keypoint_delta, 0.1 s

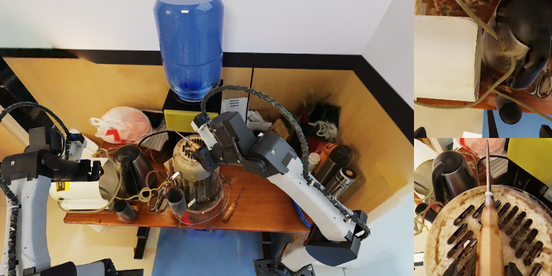R -27 487 381, -59 63 51, 72 10 69, 42. L -409 578 373, -4 88 48, 100 2 4, 93. Camera 879, -1 74 67, 100 1 0

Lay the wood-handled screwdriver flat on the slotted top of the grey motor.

R516485484494486512503485515 L500500500
